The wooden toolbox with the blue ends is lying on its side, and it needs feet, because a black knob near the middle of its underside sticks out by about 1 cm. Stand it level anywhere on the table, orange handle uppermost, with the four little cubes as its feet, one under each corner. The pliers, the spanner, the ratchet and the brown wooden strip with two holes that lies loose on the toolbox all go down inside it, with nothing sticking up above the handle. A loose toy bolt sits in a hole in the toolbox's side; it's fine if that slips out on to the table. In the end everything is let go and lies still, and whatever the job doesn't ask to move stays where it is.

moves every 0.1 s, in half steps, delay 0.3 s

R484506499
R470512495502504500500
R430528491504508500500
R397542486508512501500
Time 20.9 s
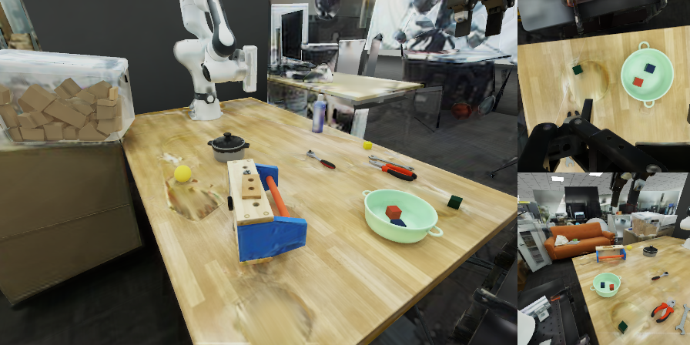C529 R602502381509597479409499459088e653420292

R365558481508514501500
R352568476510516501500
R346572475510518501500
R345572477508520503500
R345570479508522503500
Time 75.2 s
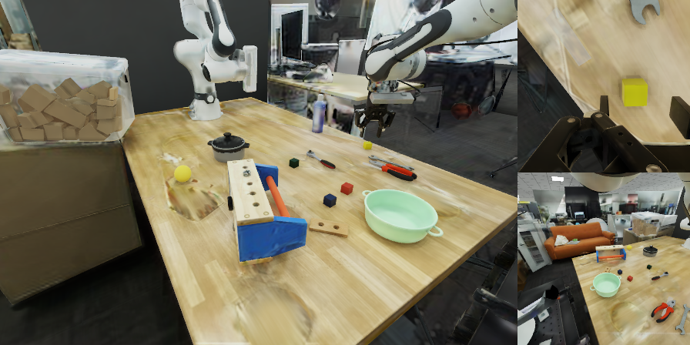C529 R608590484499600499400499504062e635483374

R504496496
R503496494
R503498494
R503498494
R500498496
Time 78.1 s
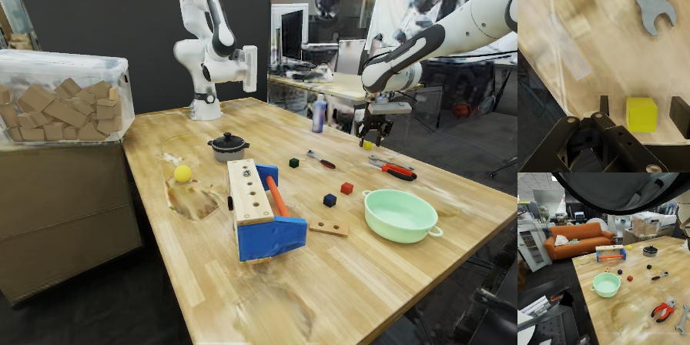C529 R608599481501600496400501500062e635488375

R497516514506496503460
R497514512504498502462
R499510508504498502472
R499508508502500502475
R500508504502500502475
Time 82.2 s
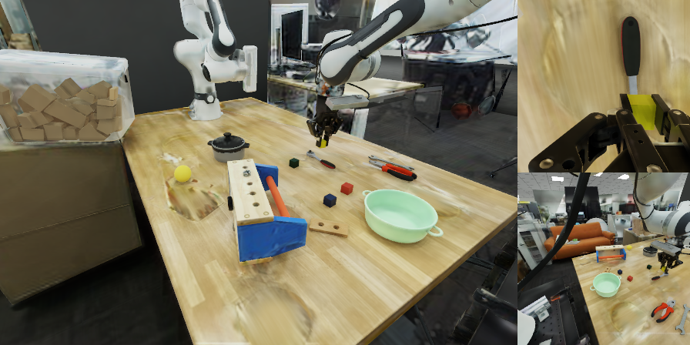C529 R552586456497600500408498462026e616473365

R381480423499470492490
R384494429499472492490
R403514445499476494490
R420526458499480494490
R450534477499486494490
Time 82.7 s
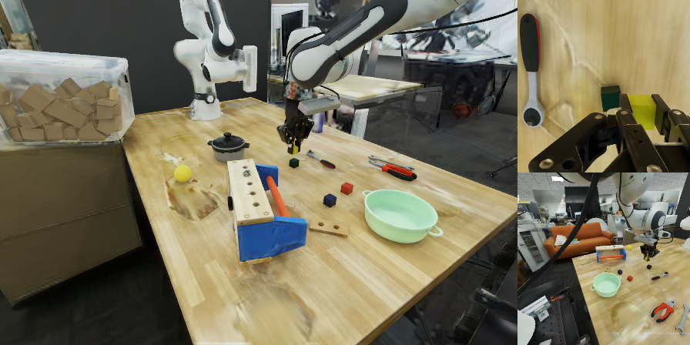C529 R525584438498600501418499443026e606474359

R471534491499492494490
R490530501499496494490
R499524506499498494490
R503516506499500494490
R504508504
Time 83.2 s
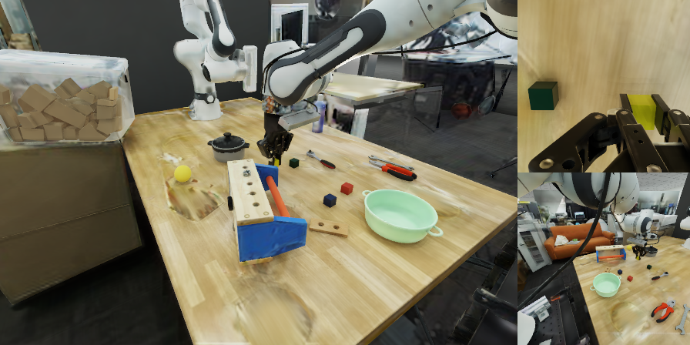C529 R511592430498600500424499435026e598484357

R502500502
R502496500501500494490
R502492498501500494490
R504490498501500494490
R504488500501500494490
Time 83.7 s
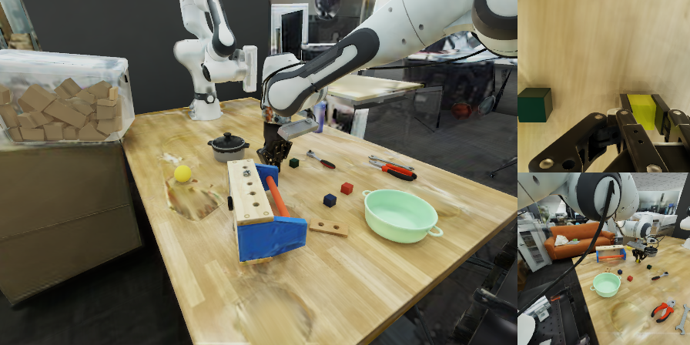C529 R511599431498600500424498434026e597490357

R504488500501500494490
R504490498501500494490
R504490498501500494490
R504492498501500494490
R504492498501500494490
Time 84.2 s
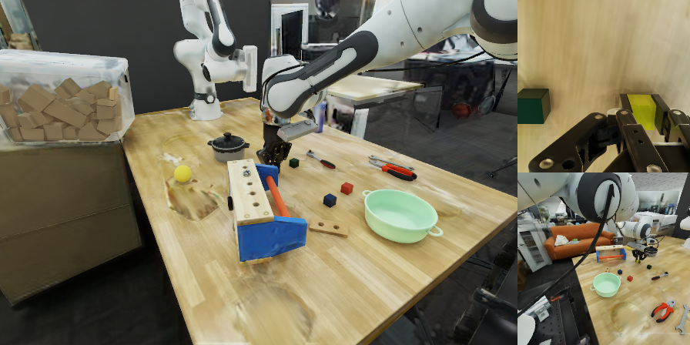C529 R510600431498600500424498434026e597491357

R504492498501500494532
R506492499501500494532
R506492499501500494532
R506490499501500494523
R504486498501500494513
R504488500
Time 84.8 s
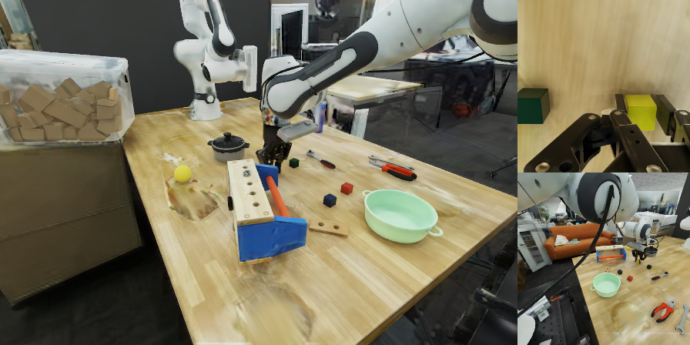C529 R510600431498600500425498434039e597492357

R504490500
R504496500
R504498500
hold
hold
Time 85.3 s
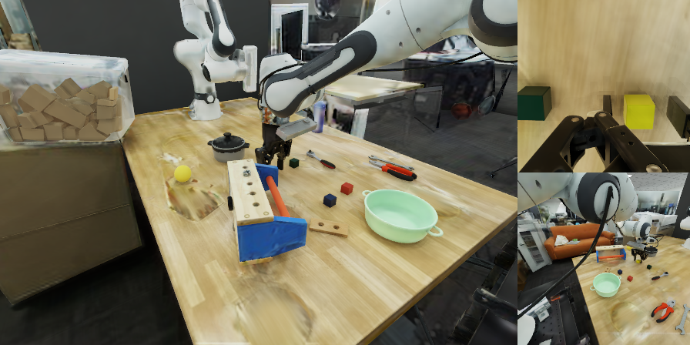C529 R511599431501600500425500434057e596492357

hold
hold
hold
hold
hold
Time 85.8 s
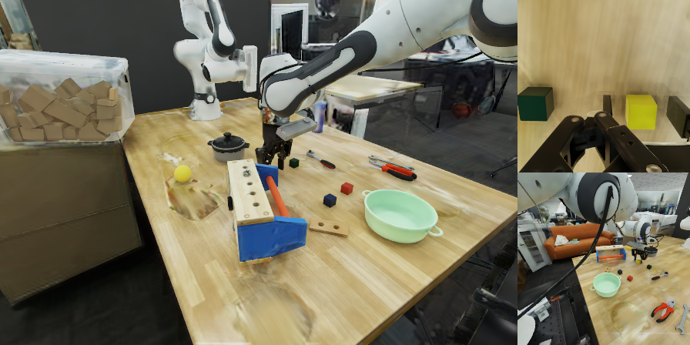C529 R511599431501600500425501434057e596491357

hold
R502488496
R505476492
R507444489
R512418483498500502500
R514384475498502504500
R519360468495506508500
R526360436490512517493
R531370408485518527494
R538406373482528543495
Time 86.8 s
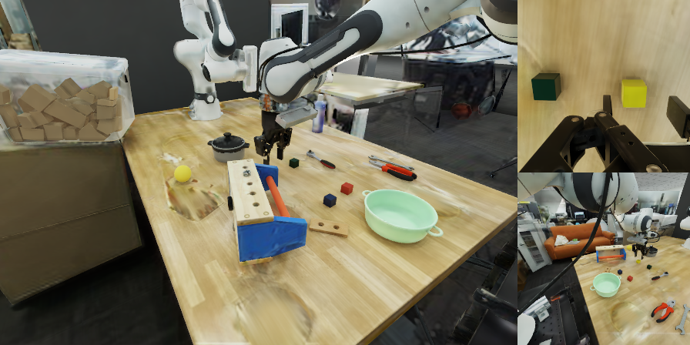C529 R510587432500600502424501435057e598483356

R541446389485524535500
R558478357480528538500
R562512329476534546500
R557512317472540558500
R570530314471540557500
